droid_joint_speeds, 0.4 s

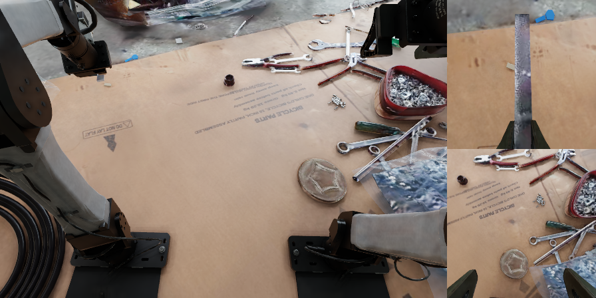R joints -12 76 98 -84 -7 -12, 270 -265 307, 48 2 -88, 3 -100 -1, 92. L joints 16 103 79 -37 0 0, 430 359 123, 48 15 -87, 29 -96 0, 18. Camera -78 11 549, 53 1 -85, 2 -100 0

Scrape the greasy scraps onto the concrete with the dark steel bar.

[0.00, 0.00, 0.00, 0.00, 0.00, 0.00, 0.00, 0.08, -0.50, -0.73, 0.29, 0.00, 0.01, 1.00]
